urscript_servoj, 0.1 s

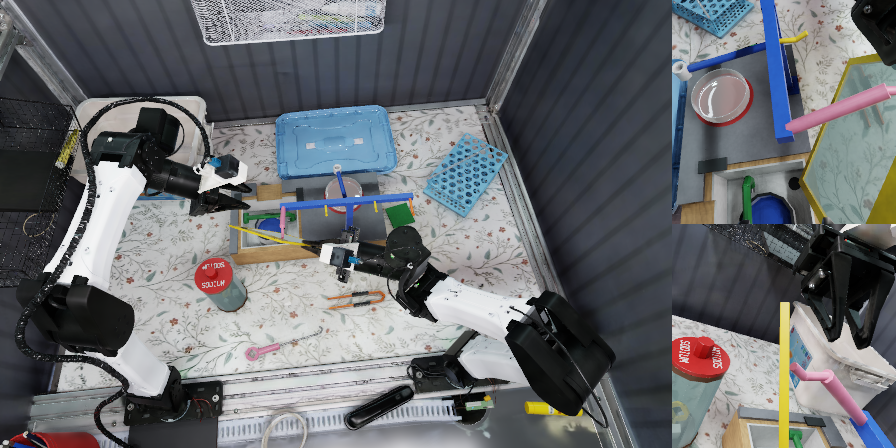R joints 38 71 23 50 -34 -27, 229 -12 235, 33 94 3, 84 -30 46, 5. L joints -12 103 105 -80 51 83, 326 103 270, -3 -79 -61, -99 13 -11, 30. Camera -91 -49 923, 46 -3 -89, -10 -99 -2
servoj([0.6588, 1.2365, 0.3977, 0.8669, -0.5918, -0.4774]) # right
rq_move(242) # right
servoj([-0.2030, 1.7930, 1.8313, -1.4012, 0.8988, 1.4498]) # left
rq_move(174) # left

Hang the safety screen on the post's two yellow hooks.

servoj([0.5830, 1.3175, 0.3693, 1.0821, -0.7496, -0.3033]) # right
rq_move(255) # right
servoj([-0.1979, 1.7489, 1.8578, -1.4900, 1.0136, 1.5682]) # left
rq_move(173) # left
